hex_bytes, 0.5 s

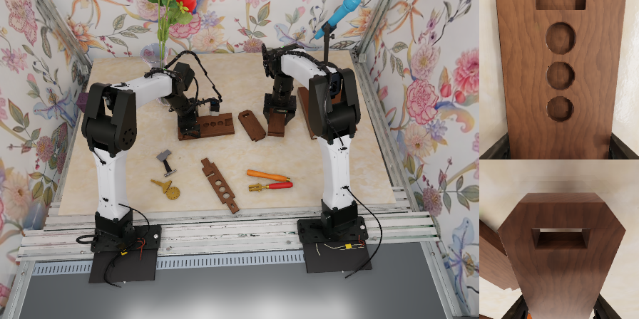R 118 767 564, -3 98 -18, 99 1 -11, 56. L -165 806 575, 26 96 3, 14 -1 -99, 84. Camera 829, -1 88 47, 100 1 0

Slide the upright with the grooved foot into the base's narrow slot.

800800800800800800D748127F88058008008008AA
